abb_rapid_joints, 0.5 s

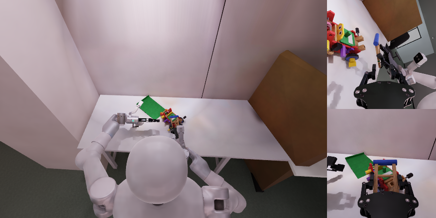R joints 17 32 -50 -111 36 9 -41, 526 -79 138, 98 19 -6, 19 -98 -2, 56. L joints -65 36 72 -57 -93 46 -55, 532 51 169, 7 -99 -14, -52 -16 84, 32. Camera -122 -31 1109, 63 4 -78, 4 -100 -1
T_ROB_R: MoveAbsJ [17.1,31.6,-49.5,-111.0,35.9,9.3,-41.5], vmax, fine, tool0;
T_ROB_R: g_MoveTo 56.5;
T_ROB_L: MoveAbsJ [-64.7,36.4,72.0,-56.6,-93.4,46.4,-55.2], vmax, fine, tool0;
T_ROB_L: g_MoveTo 32.4;

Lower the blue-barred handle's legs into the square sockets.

T_ROB_R: MoveAbsJ [16.0,28.6,-54.7,-110.7,29.3,5.3,-42.2], vmax, fine, tool0;
T_ROB_R: g_MoveTo 44.8;
T_ROB_L: g_MoveTo 33.7;
